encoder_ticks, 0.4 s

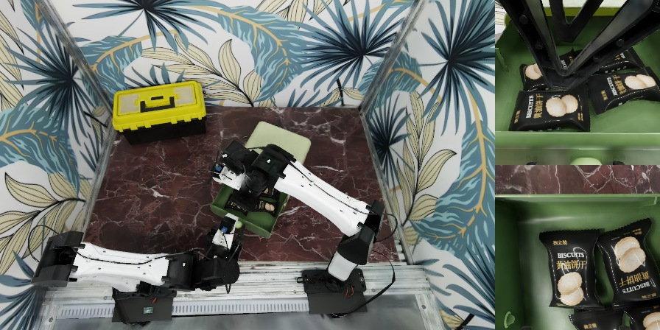R joints 55 98 105 -83 -1 -8, 205 -17 237, 11 21 -97, 89 -46 0, 49. L joints -92 69 38 -10 -61 -35, 134 13 191, 84 -42 -34, -44 -90 -1, 44. Camera -111 -10 962, 50 -2 -86, -3 -100 1
2671,3160,3242,1105,2041,1954,49,996,2830,2484,1938,1354,1645,44

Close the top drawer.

2644,2908,3053,1183,2006,1932,50,1003,2842,2492,1941,1372,1645,44
